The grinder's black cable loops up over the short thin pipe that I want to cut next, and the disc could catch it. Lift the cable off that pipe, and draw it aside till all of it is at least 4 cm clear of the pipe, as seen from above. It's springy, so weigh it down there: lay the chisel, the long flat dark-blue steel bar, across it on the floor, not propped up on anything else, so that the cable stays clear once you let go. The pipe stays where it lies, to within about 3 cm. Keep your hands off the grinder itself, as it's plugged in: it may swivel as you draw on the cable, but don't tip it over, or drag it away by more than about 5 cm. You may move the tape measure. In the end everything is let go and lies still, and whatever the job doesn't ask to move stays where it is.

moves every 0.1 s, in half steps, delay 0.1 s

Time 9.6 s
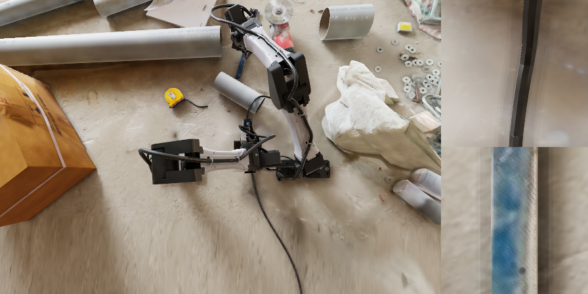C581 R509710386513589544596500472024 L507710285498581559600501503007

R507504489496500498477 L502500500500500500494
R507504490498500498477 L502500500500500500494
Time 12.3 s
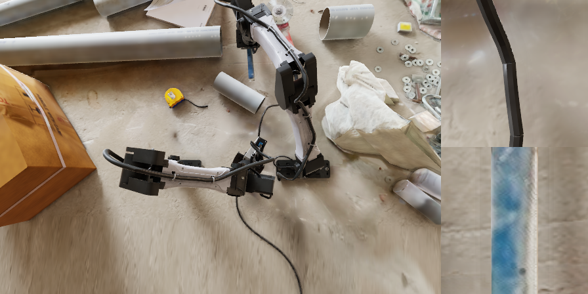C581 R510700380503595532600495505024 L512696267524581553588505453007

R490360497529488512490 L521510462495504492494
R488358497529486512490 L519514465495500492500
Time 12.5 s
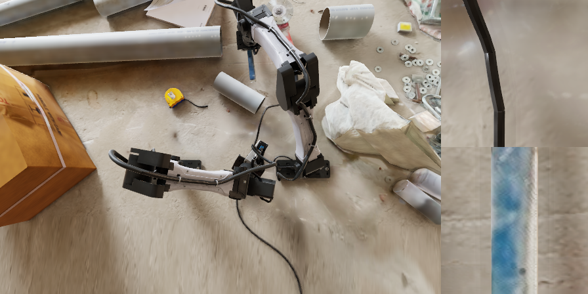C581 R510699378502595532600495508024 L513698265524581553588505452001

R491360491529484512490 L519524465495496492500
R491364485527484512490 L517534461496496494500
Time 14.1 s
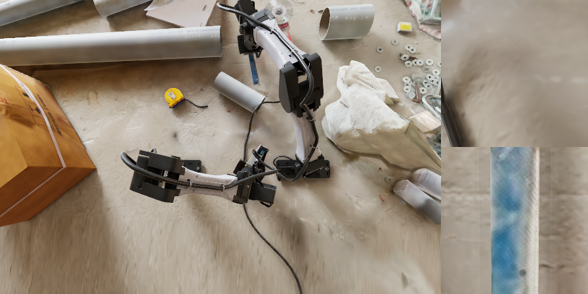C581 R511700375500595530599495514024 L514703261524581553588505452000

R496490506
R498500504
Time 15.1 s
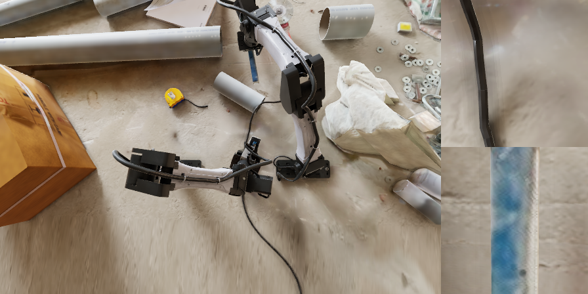C581 R511696376499595533599497513024 L509701270520579558594502466041

R502510498 L480524553502480498500
R502510498 L491526543502486498500
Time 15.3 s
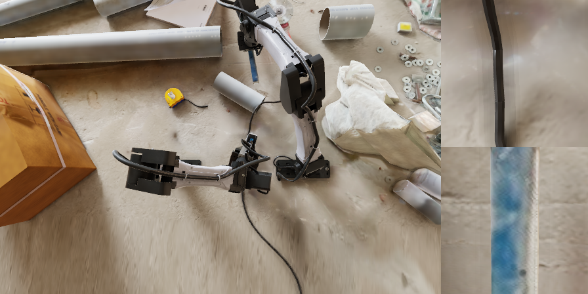C581 R511696376499595533599496513024 L508703273517578560596501471041

R502510498 L493530534502492502500
R500510498 L490530525502496506500
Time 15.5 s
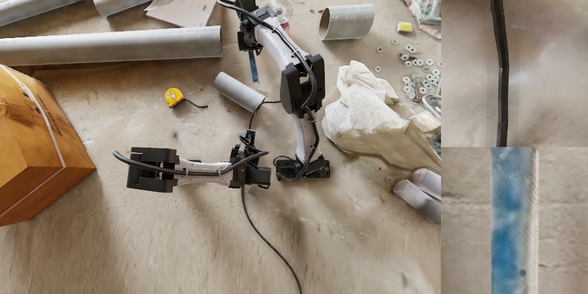C581 R511696376499595533599496513024 L508703276518577561597497475041

R500510498 L488532523501498510500
R500508498 L488532521501498510500
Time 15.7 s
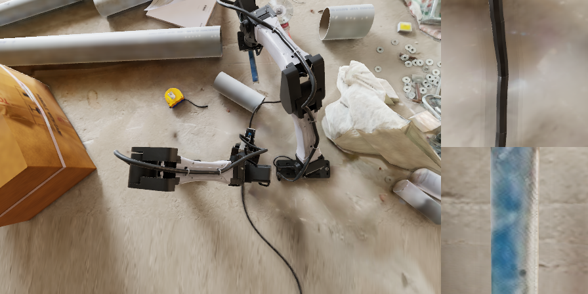C581 R511696376499595533599496513024 L509704277519577561597496475041

R500510498 L488534521499498510500
R500508498 L488534521499498510500
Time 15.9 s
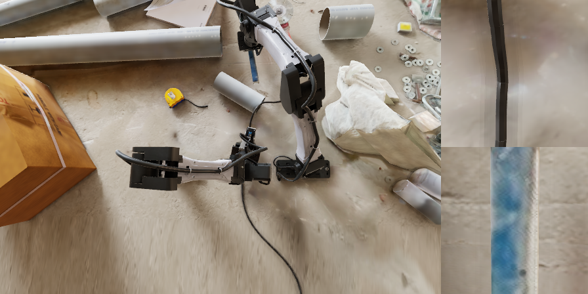C581 R511696376499595533599496513024 L509705279519577562597496475041

R502508498 L488534519499498510500
R502508498 L489532515499498510500
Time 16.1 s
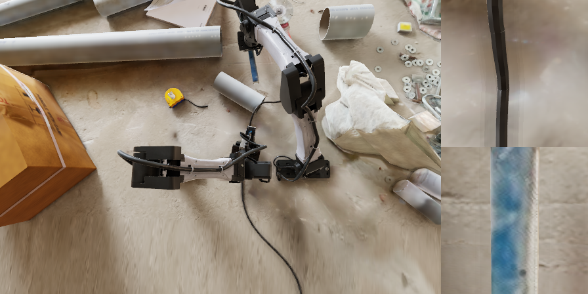C581 R511696376499595533599496513024 L509706280519576562597496475041

R500508498 L487528511499498510500
R500508498 L485524509497498510500
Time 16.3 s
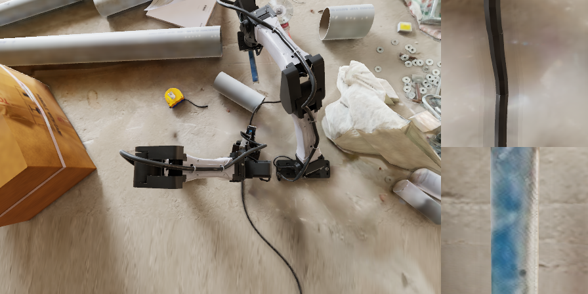C581 R511696376499595533599496513024 L509707280518576562597497475041

R500508498 L487522509497498508500
R500506498 L487522507497498508500
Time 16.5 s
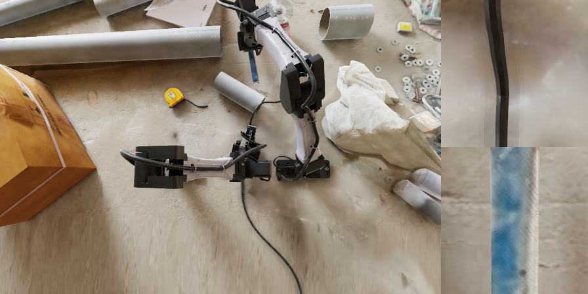C581 R511697376499595532599496513024 L509707281518576562597498475041

L487520507497498508500
L490518503498498506500
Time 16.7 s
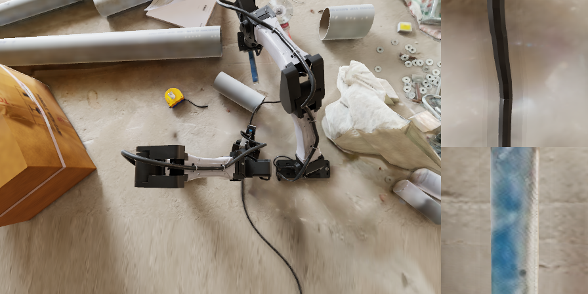C581 R511697376499595532599496513024 L509708281517576562597499475041

L494512502
L498506498
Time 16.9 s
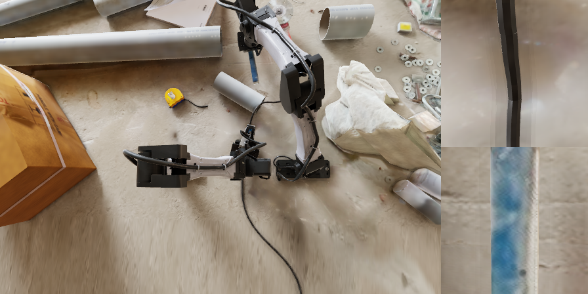C581 R511697376499595532599496513024 L508709282515577562597500476041

hold
hold
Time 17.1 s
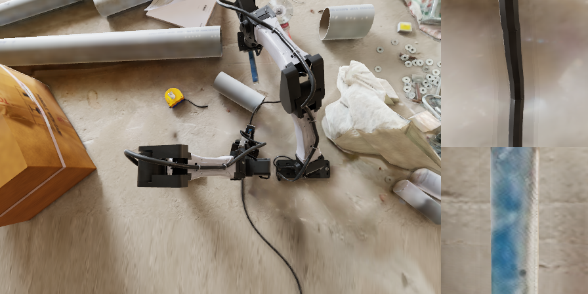C581 R511697376499595532599496513024 L507710282515577562597501476041

hold
hold
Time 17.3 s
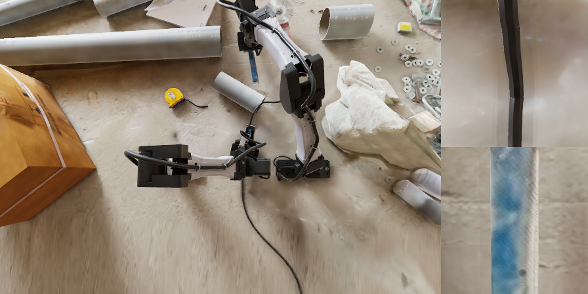C581 R511697376499595532599496513024 L507710282515577562597501476041

L500502500500500500489
L500506500500500500489
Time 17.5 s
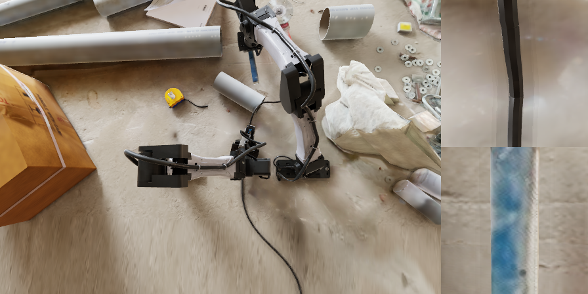C581 R511697376499595532599496513024 L507710281515577562597501476039

L500504500500500500464
L500504500500500500469
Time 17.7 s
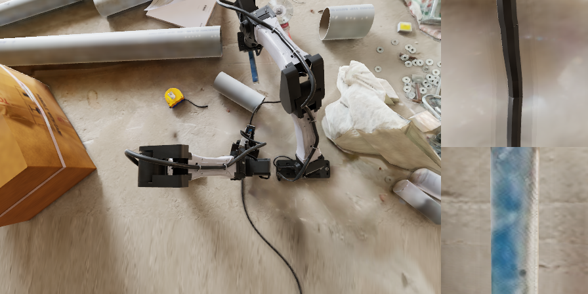C581 R511697376499595532599496513024 L508710282515577562597501476021

L500504500500500502491
L498504500500500502494
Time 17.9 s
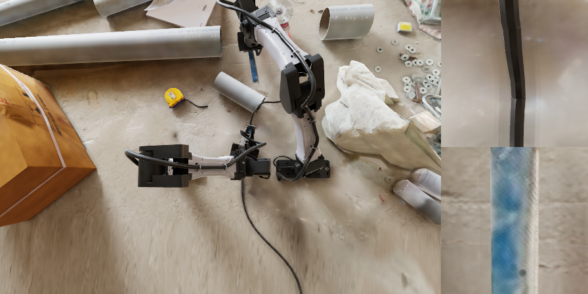C581 R511697376499595532599496513024 L508710282515577562597501476007

L500504500500500500494
L500504500500500500494
R502492500502496500490 L502482494500510502494
R502480500506494502490 L507460487500518502494
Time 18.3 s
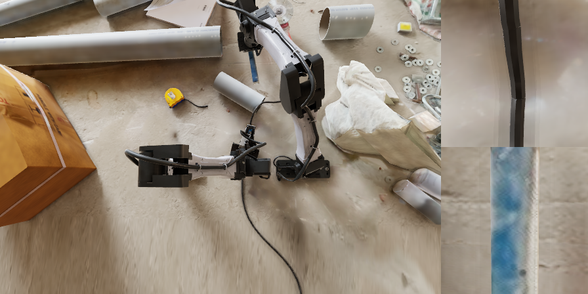C581 R511697376500595532599496513024 L508710282515577562597501476007

R500460502510492505490 L514440473500528500494
R498436504515488507490 L527424462498536496494
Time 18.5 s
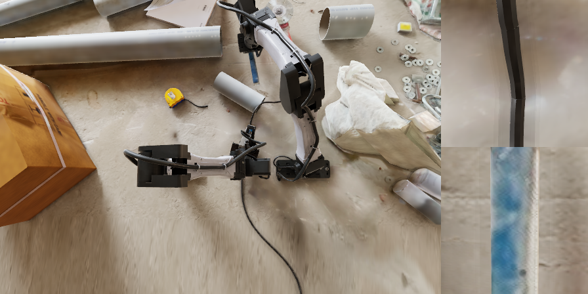C581 R511699375500595531599495514024 L507709281515578561596503473007

R498410504523486512490 L542436445498534494494
R500386502529484514490 L552452428498530494494
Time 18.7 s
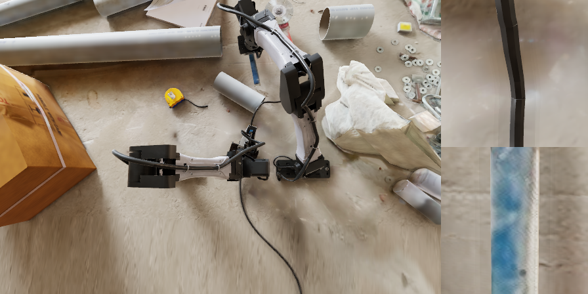C581 R512700375500595531599495516024 L507705279519578560594504466007

R502374496525480516490 L558474422499522492494
R502380494521478514490 L556488428499514490494
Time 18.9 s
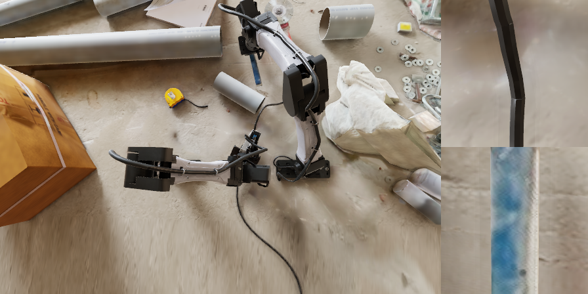C581 R512696374497594534598496520024 L510703274523578558591504459007

R500402496515482511490 L540496447499508492494
R501424492511484509490 L533498458499502492494
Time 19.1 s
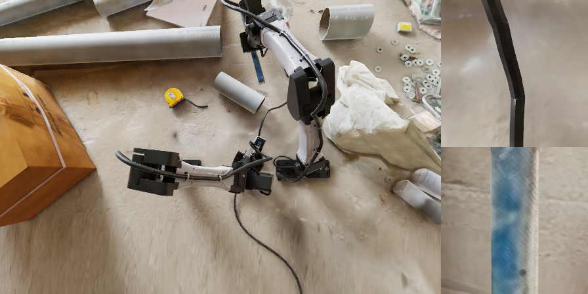C581 R513690374494592538597496523024 L513704269525578557589505455007

R499436488507484509490 L533496464499500490494
R499434486507486511490 L533498466501500490494
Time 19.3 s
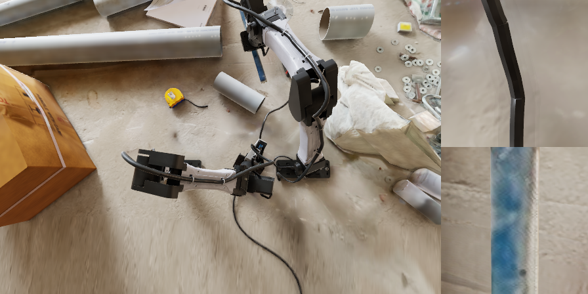C581 R513689373493592538596496526024 L514706267525579557589505455007

R499430490509488511490 L528494470501500490494
R499428492511490511490 L530492472499500488494
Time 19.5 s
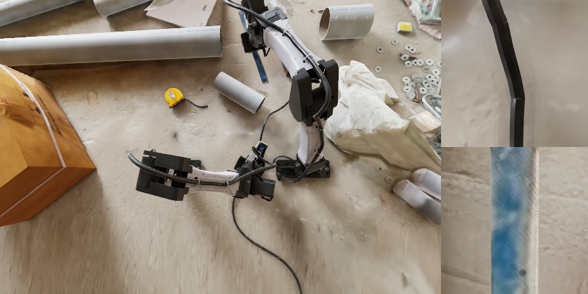C581 R513689372492593536596497529024 L514708266524579557589506455007

R498430494511492511490 L530490474499500488494
R499434492511492511490 L530492472499502488494
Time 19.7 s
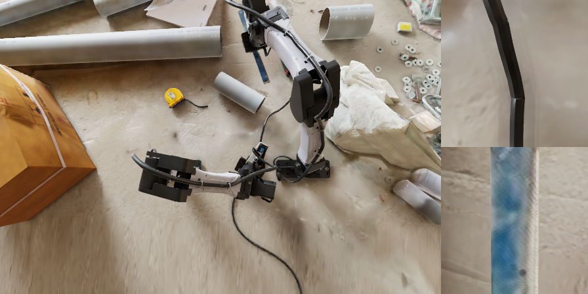C581 R513688372492593537595496530024 L515708266524578558589506456007

R498438494509492511490 L530494470499502490494
R498438494509492511490 L530494470499502490494
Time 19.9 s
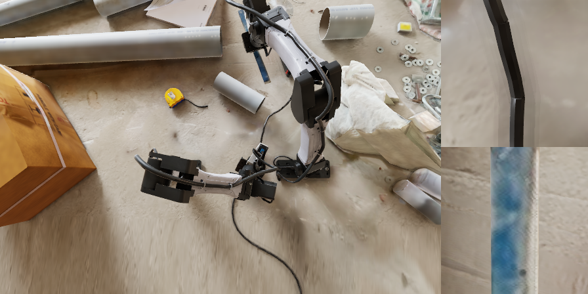C581 R514687372492593537595496531024 L515709265524578558590506456007

R496436496511494511490 L528492472499502490494
R496436496511496511490 L526488476497502490494
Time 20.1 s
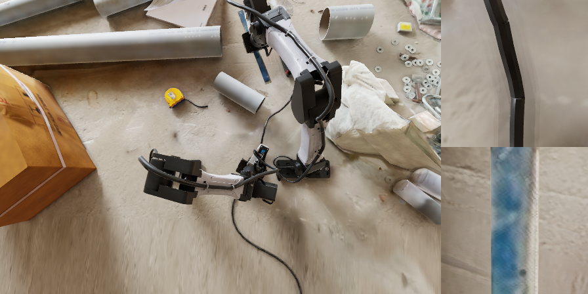C581 R514687371491593536595496532024 L516710264523578558590506456007

R496436496511496511490 L524486476497504490494
R494438498511496511490 L524488476495504490494
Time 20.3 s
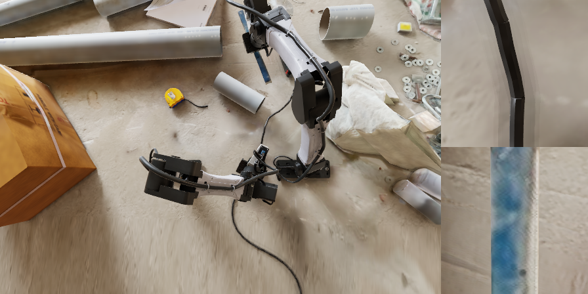C581 R514687371491593536595496532024 L516710264523577559590506457007

R494440498511496511490 L524488476495504490494
R494442498511496511490 L522488476497504492494
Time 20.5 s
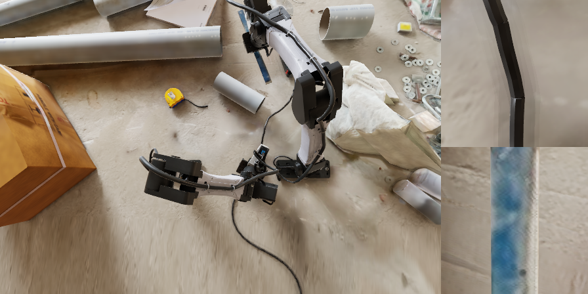C581 R514686371491593537595497532024 L516710264524577559590505457007

R496446500509496509490 L518488479496502494494
R496460502508498507490 L511492485
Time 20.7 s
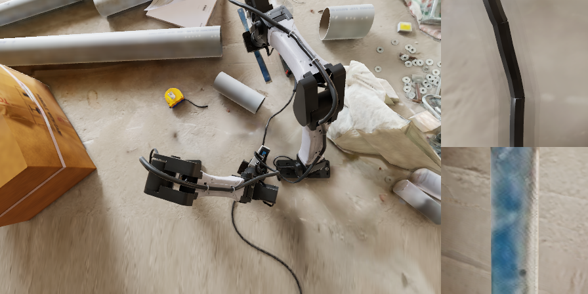C581 R514683370489592538594498533024 L518709263526577558590503456007

R498482504 L502498494
R498498504
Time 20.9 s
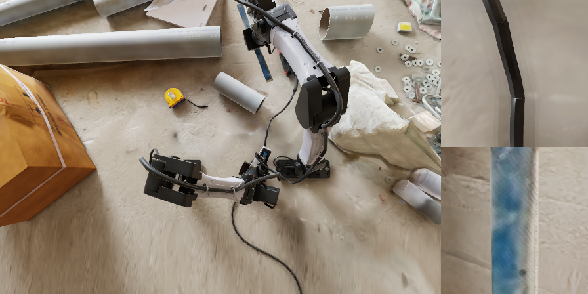C581 R514679370487590540594499534024 L519709262528577558590501456007

R498502504
hold
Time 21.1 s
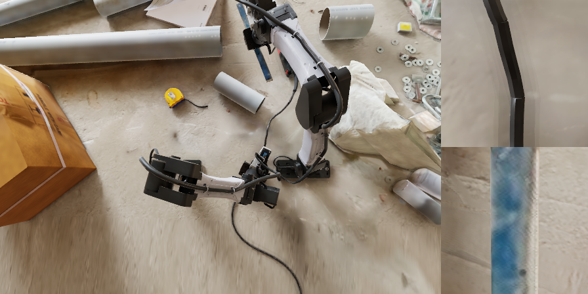C581 R513679370486590540594499534024 L519709262528577558590501456007

R500500504
hold
R500500504
hold
R500500504
R500500504
hold
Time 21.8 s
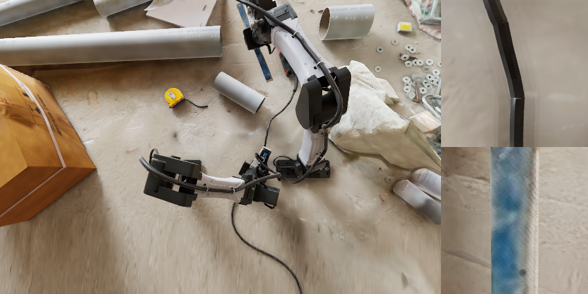C581 R513679371486590541594499534024 L519709262528577558590501456007

hold
R500504502
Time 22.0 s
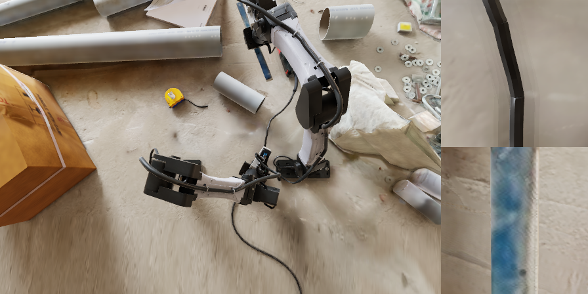C581 R513679371486590541594499534024 L519709262528577558590501456007

R500506500
R500506500
R500508500
R500508500
R502508470498490500490
R503510440498480498490
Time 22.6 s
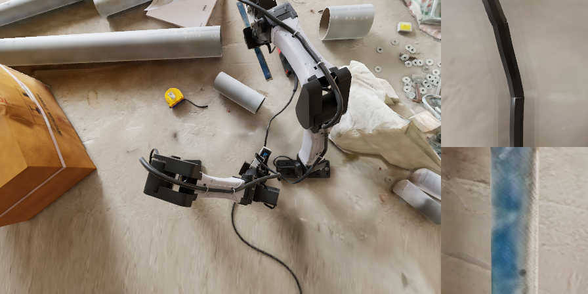C581 R513678371486590541594499534024 L519709262528577558590501456007

R505508438498482500490
R502492424500476500490
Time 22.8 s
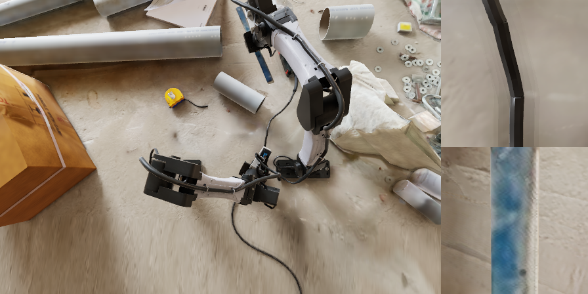C581 R514682367486591538593499537024 L519709262528577558590501456007

R498478420506472504490
R500478402506468504490
